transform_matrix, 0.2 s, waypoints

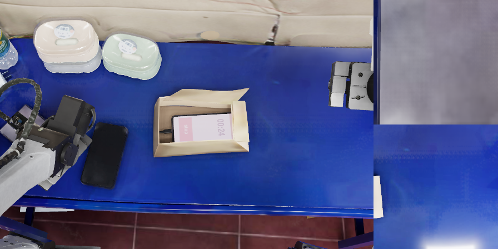R 274 -298 306, 44 -1 -90, -3 -100 0, 93. L 226 256 19, 23 34 -91, 82 -57 -1, 93. Camera -26 -35 917, 35 1 -94, 4 -100 0
right matrix: 0.896 -0.030 0.442 0.274 -0.026 -1.000 -0.015 -0.298 0.443 0.002 -0.897 0.306; gripper: 0.093
left matrix: 0.525 0.819 0.230 0.226 0.744 -0.573 0.343 0.256 0.413 -0.009 -0.911 0.019; gripper: 0.093

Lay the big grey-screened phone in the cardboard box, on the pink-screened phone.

right matrix: 0.896 -0.029 0.442 0.274 -0.026 -1.000 -0.015 -0.298 0.443 0.002 -0.897 0.306
left matrix: 0.536 0.809 0.242 0.228 0.740 -0.588 0.327 0.254 0.407 0.004 -0.914 0.013
